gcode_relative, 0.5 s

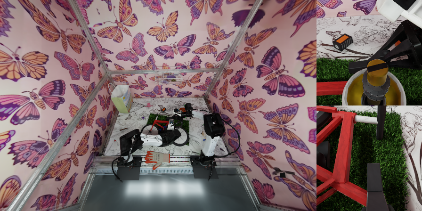R 380 -95 86, 9 84 -53, 99 -11 0, 18. L 270 -52 146, 93 -16 -33, -17 -99 1, 22. Camera -116 49 883, 64 1 -77, 0 -100 -2

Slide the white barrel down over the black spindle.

T1 G91 G1 X0.0 Y0.0 Z0.0 A0.0 B0.0 C0.0 S0.0
T2 G91 G1 X-5.0 Y4.8 Z-0.5 A0.0 B-0.2 C-3.1 S0.0
